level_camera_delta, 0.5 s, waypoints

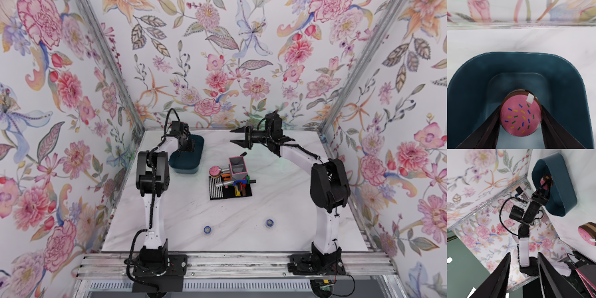R 50 630 590, -96 19 21, 5 84 -54, 41. L -189 830 691, 16 83 54, 99 -11 -12, 58. Camera 882, 1 77 63, 100 -1 0

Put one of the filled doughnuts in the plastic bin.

R500500500500499500499 L502517499490499510499
